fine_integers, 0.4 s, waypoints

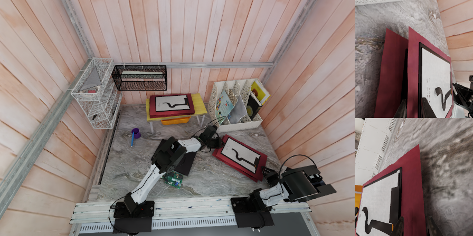R 177 -447 28, 89 6 -46, -37 -51 -78, 27. L 340 -225 51, 11 -85 -52, -34 -52 78, 18. Camera -104 103 896, 62 -4 -78, -4 -100 2
17704,-44747,2803,-20062,10976,-11810,2685,33962,-22486,5106,21111,-3052,3283,1760

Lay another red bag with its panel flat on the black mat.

18081,-44946,2652,-20125,10767,-11726,2660,33667,-22692,4886,21138,-3138,3209,1472
